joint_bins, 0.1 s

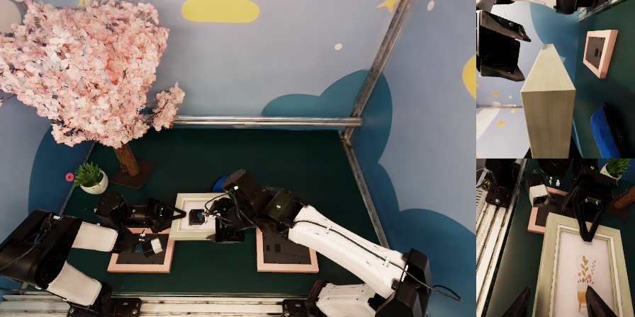R joints 52 72 65 -43 -18 -41, 166 -3 227, 12 69 -72, 96 9 25, 56. L joints -12 90 18 76 78 85, 220 91 175, 0 -100 0, -2 0 -100, 19. Camera -130 -75 868, 64 0 -77, 1 -100 0

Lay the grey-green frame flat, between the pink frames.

128 131 130 126 127 131 152 128 128 128 128 128 128 0
